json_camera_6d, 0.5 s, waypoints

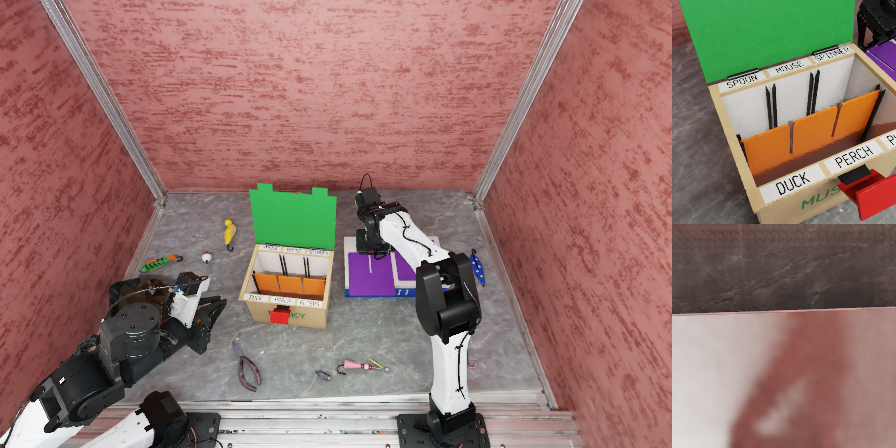R 105 74 977, 0 37 93, 100 0 0, 35. L -236 159 670, 47 -33 82, 86 41 -32, 11. Camera 892, 1 -63 -77
{"right": {"position": [0.105, 0.074, 0.977], "rotation": [-0.003, -0.930, 0.367, 1.000, -0.002, 0.003], "gripper": 0.035}, "left": {"position": [-0.236, 0.159, 0.670], "rotation": [0.226, -0.853, -0.471, 0.855, 0.405, -0.323], "gripper": 0.011}}

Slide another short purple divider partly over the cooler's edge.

{"right": {"position": [0.103, 0.056, 0.955], "rotation": [0.002, -0.946, 0.325, 1.000, 0.010, 0.023], "gripper": 0.035}, "left": {"position": [-0.236, 0.159, 0.670], "rotation": [0.225, -0.853, -0.471, 0.856, 0.404, -0.323], "gripper": 0.011}}
